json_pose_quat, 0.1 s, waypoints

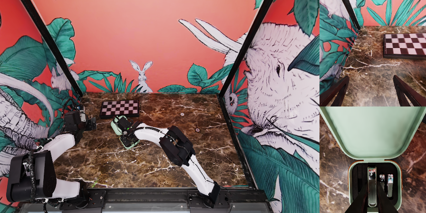R 327 126 26, 30 28 -91, 62 -78 -4, 17. L 390 380 126, 76 21 -61, 18 -98 -12, 91. Camera -105 -49 869, 64 -2 -77, -1 -100 2
{"right": {"position": [0.327, 0.126, 0.026], "rotation": [0.087, -0.925, -0.317, -0.191], "gripper": 0.017}, "left": {"position": [0.390, 0.380, 0.126], "rotation": [0.091, -0.896, -0.055, -0.431], "gripper": 0.091}}

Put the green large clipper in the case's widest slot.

{"right": {"position": [0.327, 0.127, 0.022], "rotation": [0.080, -0.927, -0.318, -0.180], "gripper": 0.012}, "left": {"position": [0.390, 0.380, 0.125], "rotation": [0.091, -0.897, -0.055, -0.430]}}
